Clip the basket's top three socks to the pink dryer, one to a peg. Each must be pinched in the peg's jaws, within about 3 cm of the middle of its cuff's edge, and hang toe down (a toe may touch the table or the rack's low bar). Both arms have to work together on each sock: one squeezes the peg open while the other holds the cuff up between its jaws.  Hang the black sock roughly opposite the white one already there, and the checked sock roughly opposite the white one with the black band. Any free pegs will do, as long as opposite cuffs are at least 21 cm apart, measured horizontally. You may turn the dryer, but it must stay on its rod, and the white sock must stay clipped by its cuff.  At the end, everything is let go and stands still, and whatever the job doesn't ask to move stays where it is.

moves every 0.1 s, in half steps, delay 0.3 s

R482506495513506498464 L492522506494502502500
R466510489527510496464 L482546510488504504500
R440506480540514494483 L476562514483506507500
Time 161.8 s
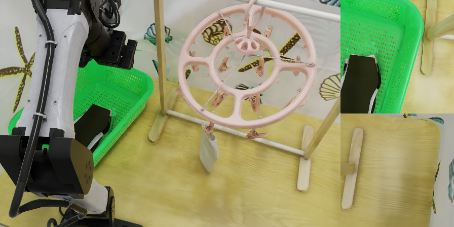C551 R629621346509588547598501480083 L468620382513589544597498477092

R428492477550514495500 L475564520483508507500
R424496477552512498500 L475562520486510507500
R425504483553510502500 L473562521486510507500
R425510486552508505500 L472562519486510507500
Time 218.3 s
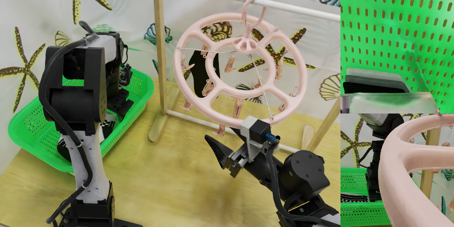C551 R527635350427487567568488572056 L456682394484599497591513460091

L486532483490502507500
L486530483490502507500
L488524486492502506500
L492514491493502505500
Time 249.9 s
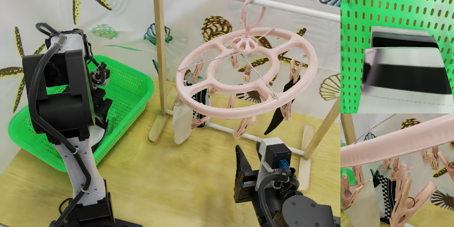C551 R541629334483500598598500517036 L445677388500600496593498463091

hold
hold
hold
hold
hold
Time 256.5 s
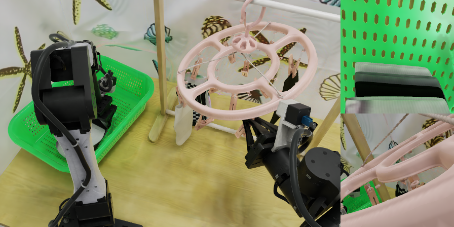C551 R543626349461500592589524538012 L448687391500600496593498463079

hold
hold
hold
hold
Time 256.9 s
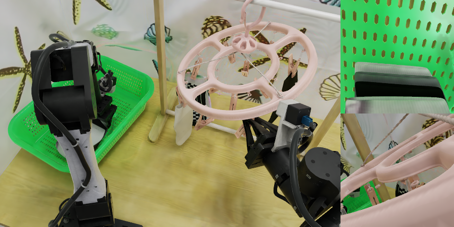C551 R543626349461500592589524538012 L448687391500600496593498463079

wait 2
R486500500501502497500 L494472492509492496504
R470498502502506496500 L489444484518484490500
R468498503504508495500 L486434487521482488500
R474500508504514492500 L485426489526476485500
R479496512506518491500 L490428485525476480500
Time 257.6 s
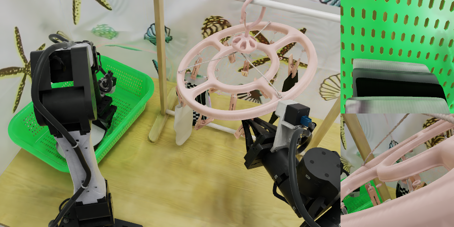C551 R540626349460500591589524539012 L447685389501600499593499464079

R481498511503518491500 L491438484524478481500
R480498516504520488500 L493432490526478482500
R475488520508520490500 L493428490527478479500
R481484518507518493500 L494440492524482481500
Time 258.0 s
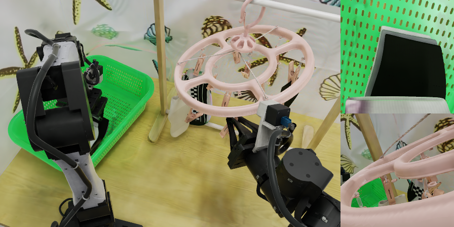C551 R532628350463501593591519536012 L443671386505599515597498477079

R480480521507518493500 L493432497528482481500
R479466522511518495500 L492424498531482481500
R478464520509514496500 L493430500529484482500
R477468523508514494500 L493418505533484484500
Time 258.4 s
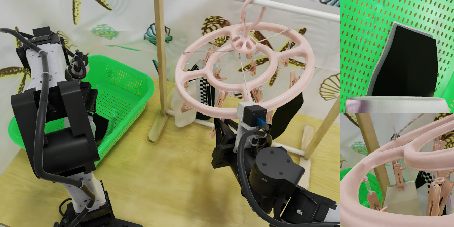C551 R528630353470502595595513529012 L441661383510596528599494487079

R475466527508516494500 L493408505537484484500
R475464524509512496500 L493412507535486488500
R479464522509512496500 L505404507543490488500
R480466521511510498500 L514402503546492485500
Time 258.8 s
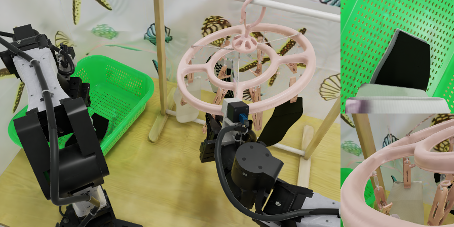C551 R524631357476502597597508524012 L439653381512591540599489495079

R484466516509508499500 L512422504537496487500
R484470516507508500500 L533430502538504488500
R482466520507508500500 L552436501540510487500
R483466517507508500500 L548446499534510489500
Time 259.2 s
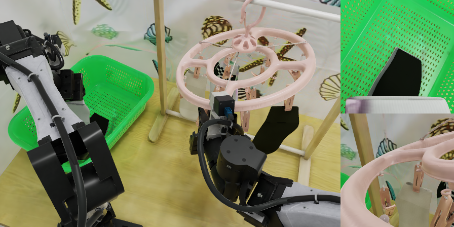C551 R521631361481501598598503519012 L440640379512580559599486498079

R490468510507506503500 L563458496530518487500
R495468503507504503500 L574474498529524485500
R495468503506502505500 L569482498525524487500
R494468502506502505500 L580480496525530487500
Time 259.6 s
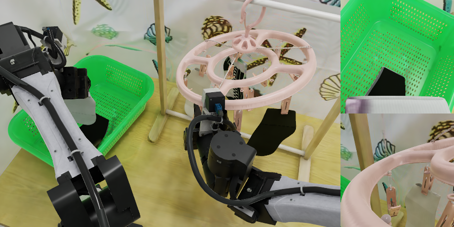C551 R519631363484501599599501516012 L446633377515569570599486493079

R494468502506500505500 L587482496525536487500
R496474501505500504500 L574488495518530488500
R496486501 L578486493518534488500
R497492499 L585484493523538487500
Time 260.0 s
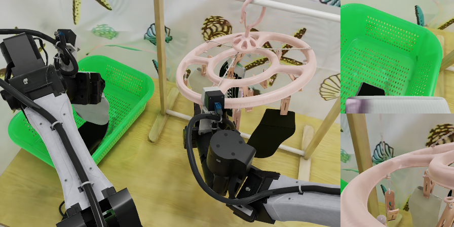C551 R519629363484499599599501516012 L457631376527559576596485478079

R497496499 L567490495515532487500
L569490491515534487500
L576486491516540489500
L589488485518548488500
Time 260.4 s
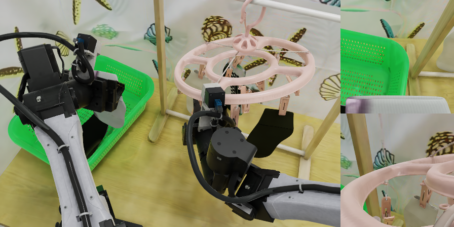C551 R519627363484498599599502516012 L468630374541550576591486461079

L590488482519550485500
L587496481517550483500
L587502479516550484500
L583514479516550484500
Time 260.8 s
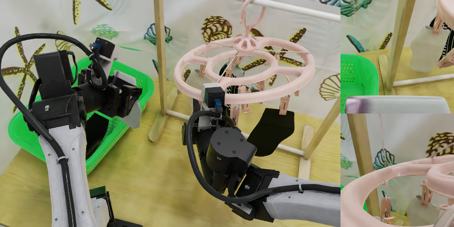C551 R518627363484498599599502516012 L481629373560539569578489439079

L578522480516550484500
L573538479513548484500
L570550478512550482500
L565560477509548484500
